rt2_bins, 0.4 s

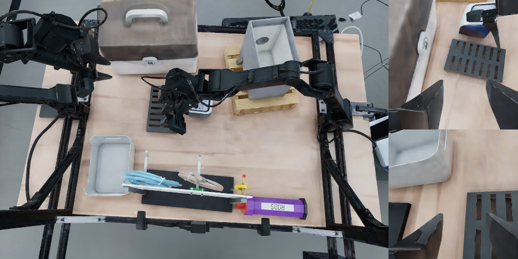R -42 127 107, -29 68 -68, 94 8 -32, 39. L 45 277 253, 16 -62 -77, -97 -24 -1, 39. Camera -307 12 942, 27 2 -96, 5 -100 0

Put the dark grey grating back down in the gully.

0 170 133 82 98 73 121 130 128 128 128 128 128 128 126
